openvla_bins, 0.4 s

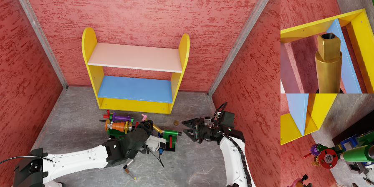R 223 166 735, -69 -6 73, 24 92 30, 44. L 45 142 699, 47 -42 78, -33 73 60, 18. Camera 882, 3 -66 -75

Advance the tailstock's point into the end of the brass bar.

146 153 160 101 101 167 120 126 144 153 104 91 93 0
